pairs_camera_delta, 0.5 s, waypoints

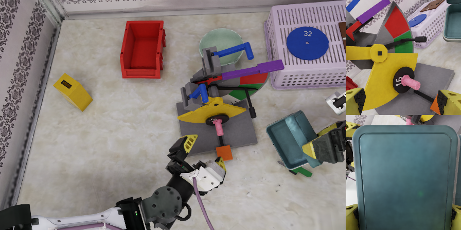R 301 62 684, -77 19 61, 58 -18 79, 77. L 75 80 720, 56 -72 42, 73 66 16, 71. Camera 853, -13 -40 -91

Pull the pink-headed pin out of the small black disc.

R: position x=+14 y=-3 z=-2 rotation rx=-9.3 ry=+0.0 rz=+12.4 grip=-11 | L: position x=+1 y=-3 z=+42 rotation rx=-12.3 ry=+0.4 rz=-28.3 grip=-13
